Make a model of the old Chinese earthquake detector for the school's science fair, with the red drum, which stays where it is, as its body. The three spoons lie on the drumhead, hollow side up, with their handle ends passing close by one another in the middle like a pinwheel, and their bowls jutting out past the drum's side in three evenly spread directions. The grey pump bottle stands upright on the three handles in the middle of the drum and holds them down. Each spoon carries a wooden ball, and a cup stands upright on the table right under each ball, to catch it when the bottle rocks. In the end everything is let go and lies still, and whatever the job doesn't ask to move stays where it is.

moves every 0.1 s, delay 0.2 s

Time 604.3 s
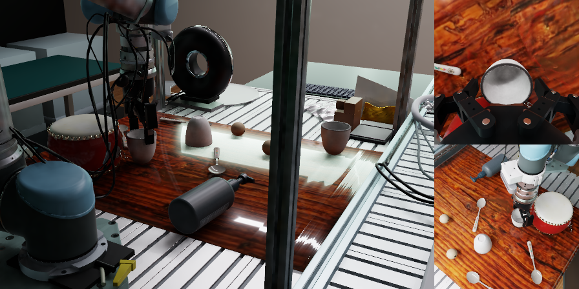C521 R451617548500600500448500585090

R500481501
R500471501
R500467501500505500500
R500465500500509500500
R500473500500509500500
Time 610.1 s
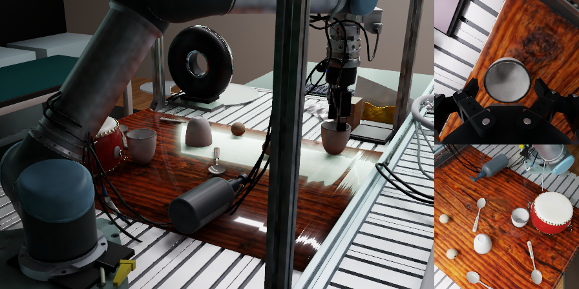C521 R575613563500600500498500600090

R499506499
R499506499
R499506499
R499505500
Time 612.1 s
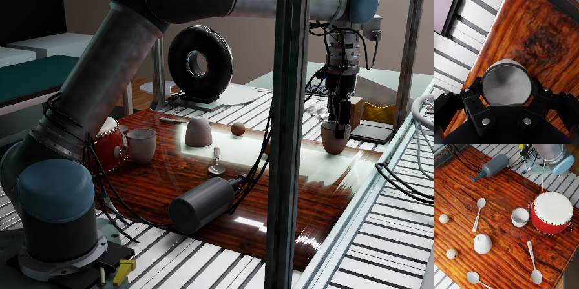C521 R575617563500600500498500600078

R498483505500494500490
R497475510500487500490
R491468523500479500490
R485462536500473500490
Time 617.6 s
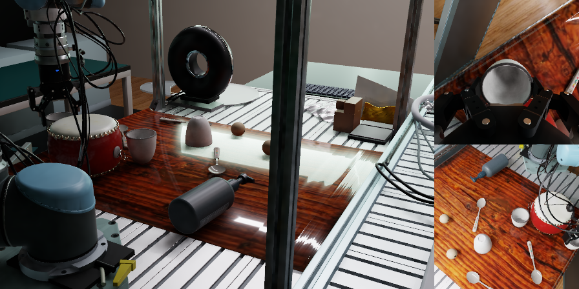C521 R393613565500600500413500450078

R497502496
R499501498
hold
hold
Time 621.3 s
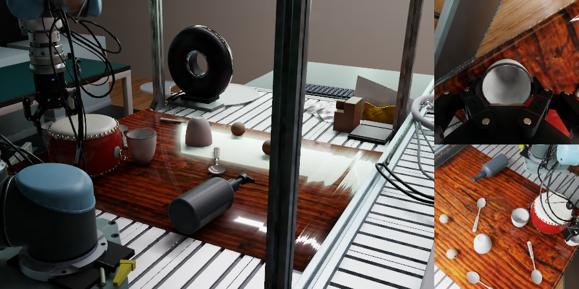C521 R393617560500600500414500448090

R499496503
R497494505
R493486511
R490478515
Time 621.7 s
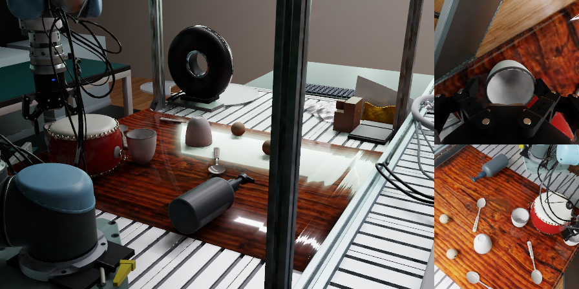C521 R393617560500600500414500448090

R489468521497496496500
R490458526494492492500
R504454526491487487500
R517452523488484483500
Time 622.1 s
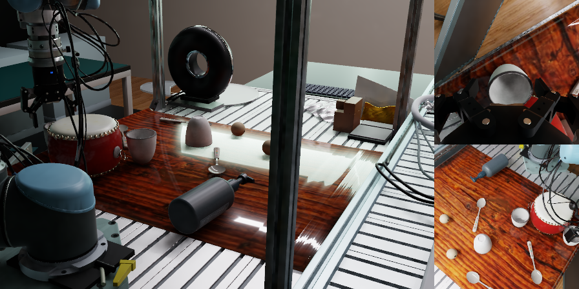C521 R392612564501600499415501448090

R518463516490486486500
R515475510493490490500
R509486506496494494500
R504493503498497497500
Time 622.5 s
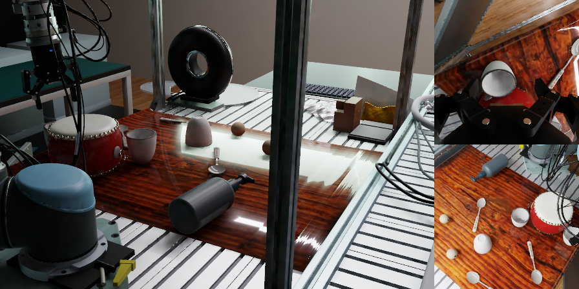C521 R395600569514599491422506437090

R502497502
hold
hold
hold
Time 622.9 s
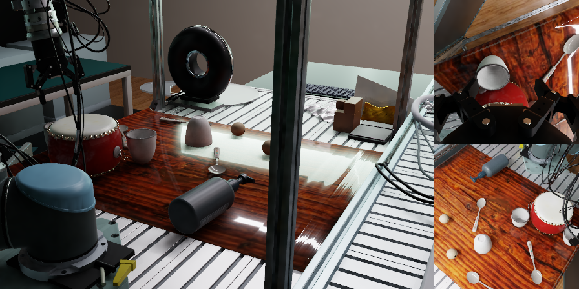C521 R396598570517598490424506435090

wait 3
R507503502500499499500
R528509509499495495500
R559516518498489488500
R596524527495483481500
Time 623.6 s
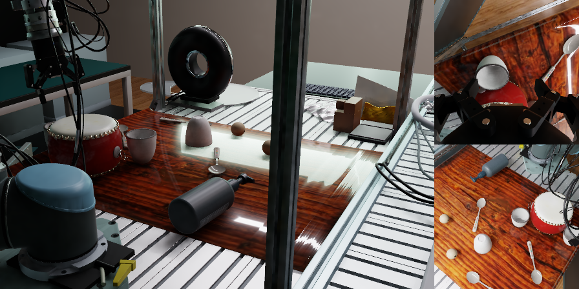C521 R396598571517598490424507435090

R629528532492477474500
R609522526492481478500
R627520524488478475500
R639516521484476473500
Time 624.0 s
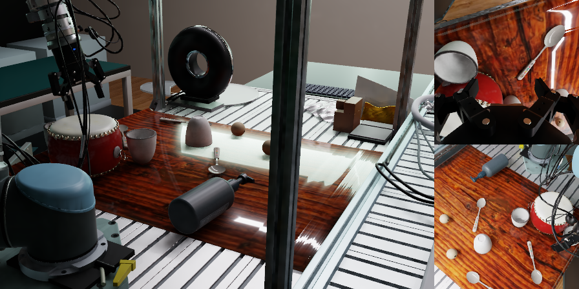C521 R416603576532594490435514426090

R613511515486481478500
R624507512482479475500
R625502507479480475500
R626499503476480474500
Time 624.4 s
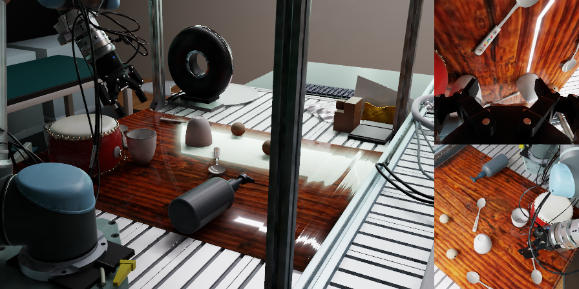C521 R450608581554583487455516412090

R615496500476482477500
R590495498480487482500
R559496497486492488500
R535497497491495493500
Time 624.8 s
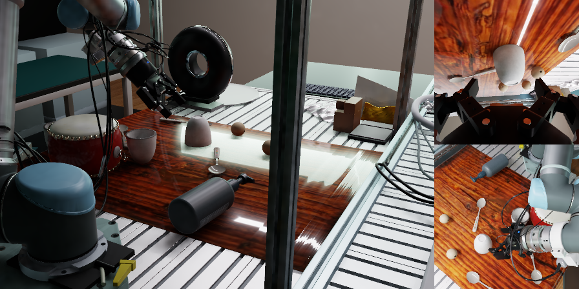C521 R478608581572567483472506404090

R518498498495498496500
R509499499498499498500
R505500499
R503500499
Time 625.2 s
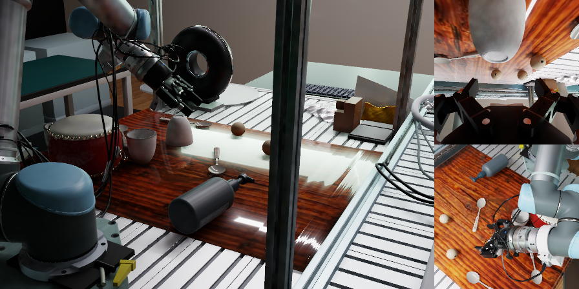C521 R486607580576562481476500403090

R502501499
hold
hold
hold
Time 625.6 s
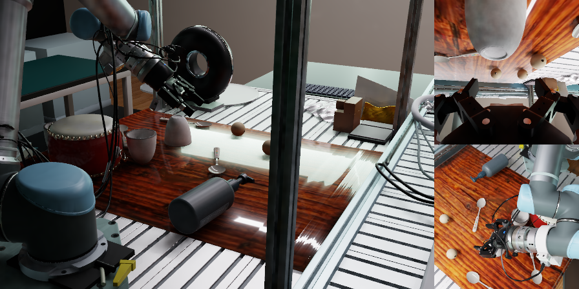C521 R487607580577561481476500403090

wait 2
R484500502
R455500503
R441499502
R447499502
R462499501
R478499501
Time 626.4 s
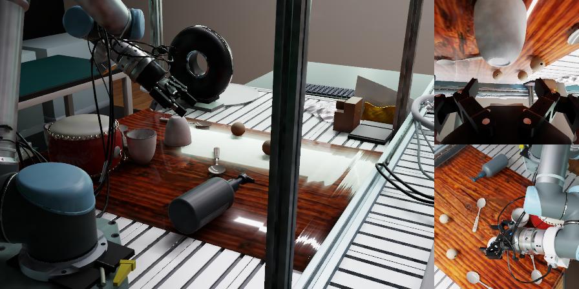C521 R480607581577562481476500403090

R489500501
R494500501
R497500501
hold
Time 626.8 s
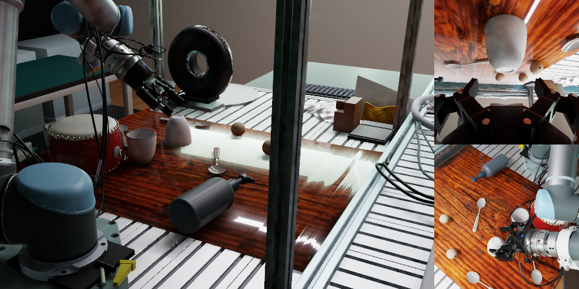C521 R473607581577562481476500403090

hold
hold
R502500500
R502500500
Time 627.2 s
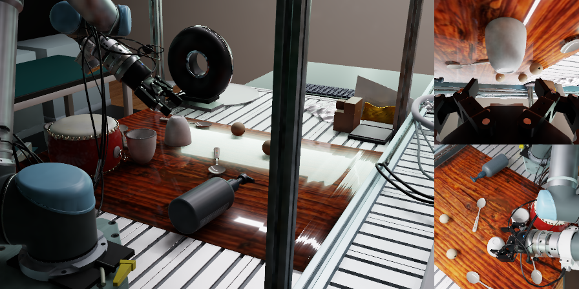C521 R472607581577562481476500403090

R502500500
R502500499
hold
hold
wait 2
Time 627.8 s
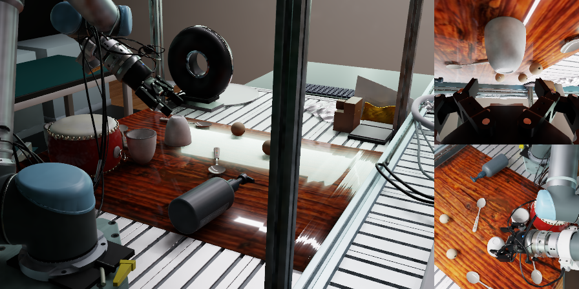C521 R472607581577562481476500403090

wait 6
R500506501
R499512501
R499513501
R499518501
R500519500
R500518500
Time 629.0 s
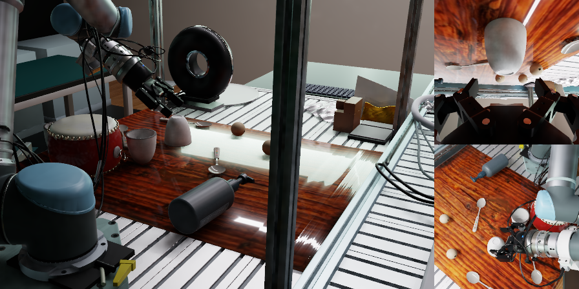C521 R472608581577562481476501403090

R500519500
R500518500
R500518500
R500516500
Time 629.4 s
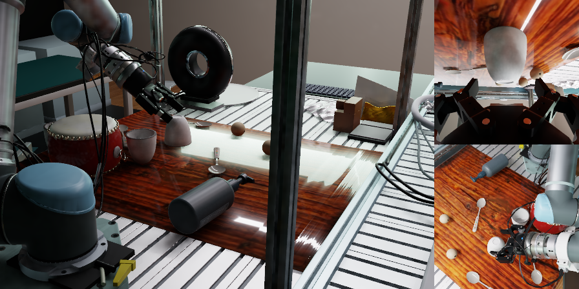C521 R472612581577562481476501403090

R500515500
R500514500
R500513500
R500512500
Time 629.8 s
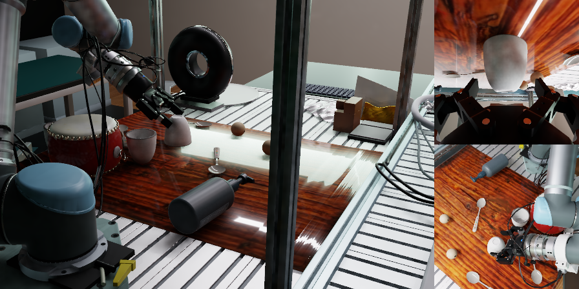C521 R472616581577562481476501403090

R500512500
R500510500
R500510500
R500509500
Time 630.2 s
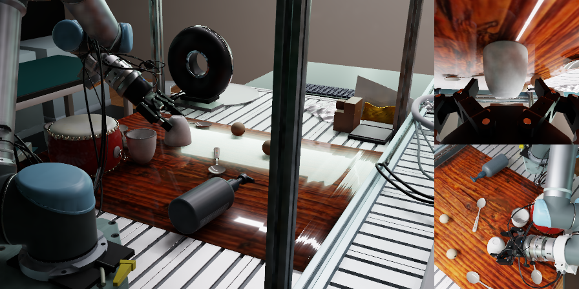C521 R472618581577562481476501403090

R500509500
R500508500
R500508500
R500507500
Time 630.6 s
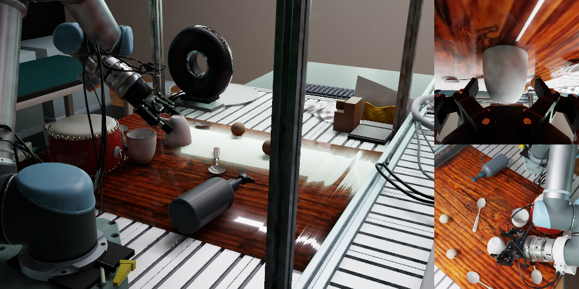C521 R472619581577562481476501403090

R500507500
R500507500
R500507500
R500507500
